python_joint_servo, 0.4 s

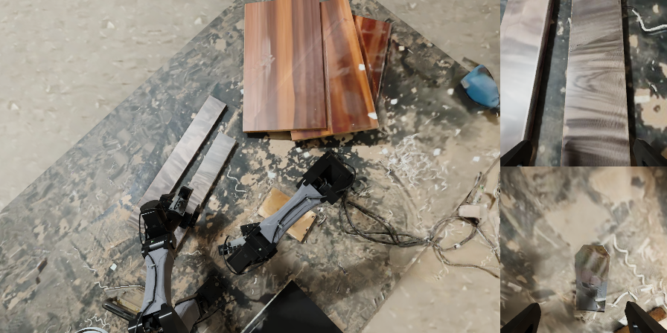R joints 88 104 73 -51 0 32, 8 43 62, 0 13 -99, 83 -56 -7, 77. L joints -27 87 40 -9 24 40, 277 102 62, 27 -58 -77, -95 -31 -11, 91. Camera 61 -2 1062, 14 -14 -98, -72 -69 0
right.servo_j([1.535, 1.824, 1.274, -0.884, 0.008, 0.564])
right.gripper.move(0.077)
left.servo_j([-0.477, 1.511, 0.704, -0.162, 0.414, 0.690])
left.gripper.move(0.091)

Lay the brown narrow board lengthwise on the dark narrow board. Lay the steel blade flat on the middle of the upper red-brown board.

right.servo_j([1.535, 1.944, 1.291, -0.892, 0.006, 0.573])
right.gripper.move(0.062)
left.servo_j([-0.481, 1.632, 0.699, -0.158, 0.419, 0.682])
left.gripper.move(0.092)
